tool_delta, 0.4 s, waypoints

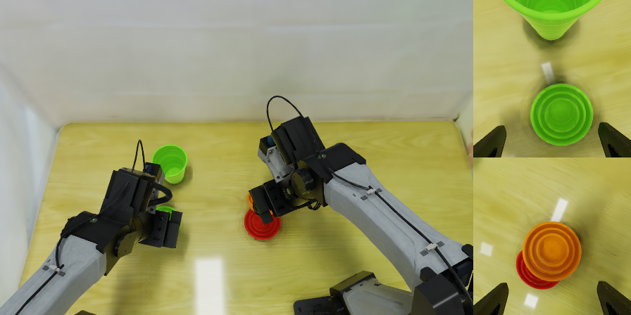R 81 742 273, -26 96 13, 88 17 45, 91. L -169 767 242, 10 91 40, 98 -1 -21, 92. Camera 820, 0 89 45, 100 0 0

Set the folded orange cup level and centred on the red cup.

R531503509520477497501 L500500500500501500500
